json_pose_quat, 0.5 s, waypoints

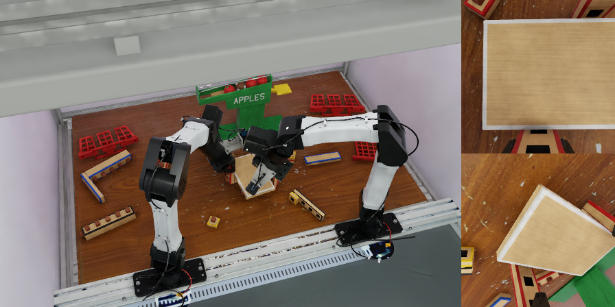R 193 -32 141, 37 5 -93, 71 64 31, 0. L 278 57 100, 6 -48 -88, -99 -13 1, 31. Camera -598 311 1164, 65 -19 -74, -27 -96 1
{"right": {"position": [0.193, -0.032, 0.141], "rotation": [0.158, 0.414, 0.890, 0.102], "gripper": 0.000}, "left": {"position": [0.278, 0.057, 0.100], "rotation": [0.166, 0.730, -0.637, 0.186], "gripper": 0.031}}

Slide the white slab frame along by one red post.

{"right": {"rotation": [0.157, 0.414, 0.891, 0.102]}, "left": {"position": [0.281, 0.057, 0.096], "rotation": [0.160, 0.732, -0.635, 0.188], "gripper": 0.000}}
